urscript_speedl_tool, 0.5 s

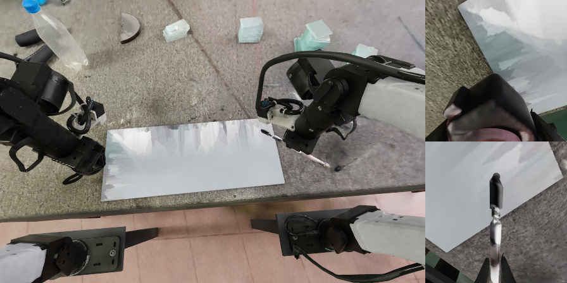R 213 477 182, 0 100 0, 52 0 85, 10. L -287 473 134, 1 100 -3, 94 -2 -34, 72. Camera 541, 3 93 36, 100 -3 0

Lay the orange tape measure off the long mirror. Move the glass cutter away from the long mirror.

speedl(in_tool([-0.093, 0.053, 0.001, 0.00, 0.00, 0.01]), a=5) # right
rq_move(253) # right
speedl(in_tool([-0.054, -0.093, 0.001, -0.01, 0.01, -0.01]), a=5) # left
rq_move(113) # left
